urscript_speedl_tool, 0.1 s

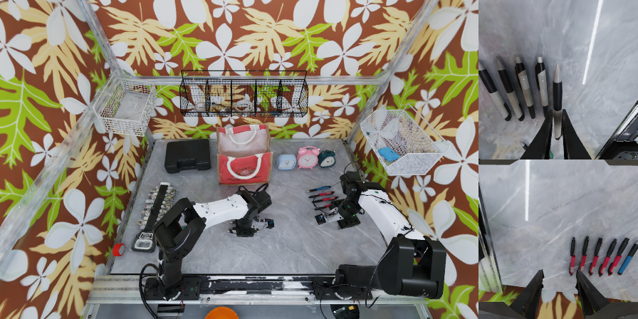R 387 803 323, 0 100 0, -22 0 97, 49. L 18 857 306, -2 100 -1, 0 -1 -100, 10. Camera 901, 0 78 62, 100 0 0

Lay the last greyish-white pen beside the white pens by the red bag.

speedl(in_tool([0.000, 0.000, 0.000, 0.00, 0.00, 0.00]), a=5) # right
rq_move(119) # right
speedl(in_tool([0.004, 0.001, 0.006, 0.00, 0.00, 0.00]), a=5) # left
rq_move(255) # left
